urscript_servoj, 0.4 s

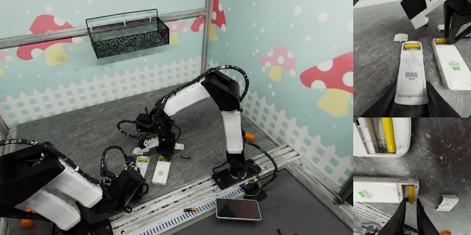R joints 50 103 66 -58 0 -7, 184 -83 29, -5 -8 -100, 84 -54 0, 19. L joints -80 76 7 26 -36 -29, 141 77 13, 69 -46 -56, -57 -82 -1, 52. Camera -416 156 759, 71 -33 -63, -43 -90 -1
servoj([0.8792, 1.8016, 1.1492, -1.0042, 0.0056, -0.1234]) # right
rq_move(203) # right
servoj([-1.4040, 1.3307, 0.1148, 0.4500, -0.6333, -0.5037]) # left
rq_move(113) # left

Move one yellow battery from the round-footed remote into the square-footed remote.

servoj([0.8768, 1.7501, 1.1836, -1.0602, 0.0025, -0.1085]) # right
rq_move(206) # right
rq_move(222) # left
